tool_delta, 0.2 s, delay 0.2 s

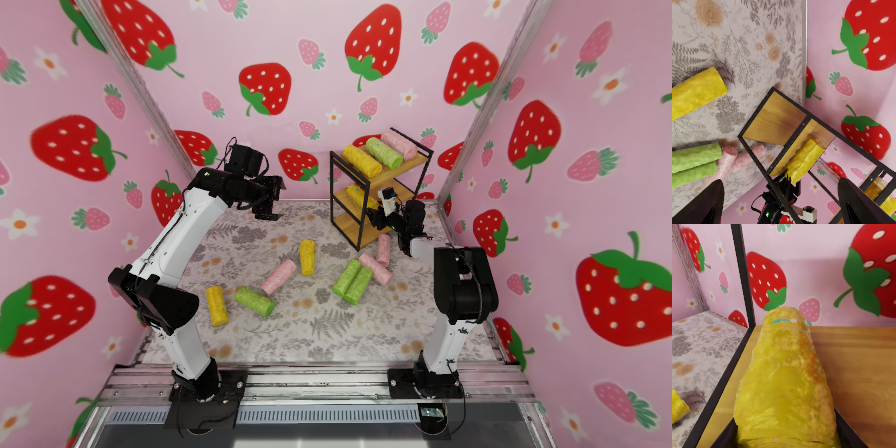R 132 600 579, -62 17 76, 78 2 63, 46. L -175 491 498, 33 77 55, 11 -61 79, 82. Camera 799, 0 77 64, 100 0 0

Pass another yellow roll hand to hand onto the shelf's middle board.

R500502510496501499527 L500499500500500500501
